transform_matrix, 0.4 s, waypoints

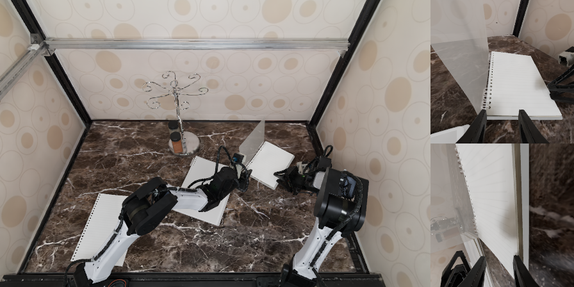R 398 -339 33, 54 58 -61, -44 -42 -80, 34. L 414 -199 66, 72 -64 -29, -62 -77 17, 39. Camera -124 -57 886, 64 -2 -77, -1 -100 1
right matrix: 0.714 -0.440 0.545 0.398 -0.700 -0.416 0.580 -0.339 -0.029 -0.795 -0.605 0.033; gripper: 0.034
left matrix: 0.329 -0.617 0.715 0.414 -0.061 -0.769 -0.636 -0.199 0.942 0.165 -0.291 0.066; gripper: 0.039

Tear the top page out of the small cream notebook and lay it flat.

right matrix: 0.721 -0.437 0.538 0.398 -0.693 -0.419 0.587 -0.338 -0.031 -0.796 -0.605 0.033; gripper: 0.033
left matrix: 0.324 -0.612 0.721 0.414 -0.058 -0.774 -0.631 -0.199 0.944 0.162 -0.287 0.066; gripper: 0.040
